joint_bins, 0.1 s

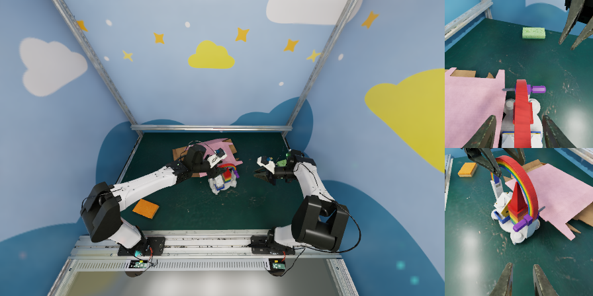R joints -16 87 65 -67 -58 -88, 288 -243 179, 26 81 -53, 95 -31 0, 20. L joints -43 96 70 -8 20 14, 320 -68 195, 34 -78 -52, -92 -39 -1, 50. Camera -52 -56 800, 63 -2 -78, -1 -100 2

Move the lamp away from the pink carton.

128 128 128 128 128 128 56 128 128 128 128 128 128 128
